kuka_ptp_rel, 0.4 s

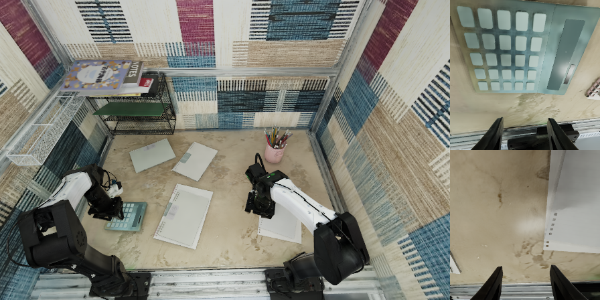R joints 25 81 56 -60 -6 41, 217 -184 99, 2 12 -99, -27 -96 -12, 53. L joints 18 91 61 -71 4 19, 216 364 86, -16 -12 -98, 0 -99 12, 48. Camera -116 -61 905, 63 -1 -78, -2 -100 0

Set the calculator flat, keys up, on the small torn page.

R: PTP_REL {A1 6.84, A2 3.63, A3 3.46, A4 3.20, A5 -1.48, A6 5.55}
R: GRIP(49.7)
L: PTP_REL {A1 7.18, A2 6.68, A3 5.09, A4 2.17, A5 4.29, A6 8.18}
L: GRIP(50.1)
